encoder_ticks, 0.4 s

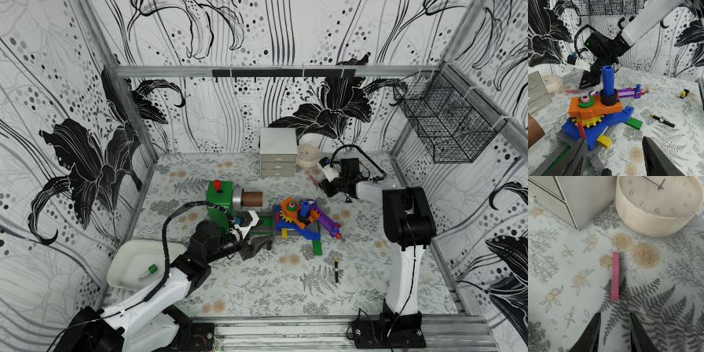R joints 6 125 81 -4 -17 -22, 538 -198 42, 62 36 -70, 55 -84 5, 29. L joints -33 59 23 26 30 3, 235 56 209, 45 -88 -17, -89 -46 0, 50. Camera -125 60 884, 64 -1 -77, -1 -100 0
2119,3467,2965,2006,1860,1801,29,1669,2724,2307,2341,2389,2087,50

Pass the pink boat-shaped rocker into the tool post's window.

2126,3513,2996,2025,1864,1807,27,1669,2724,2307,2342,2389,2087,50
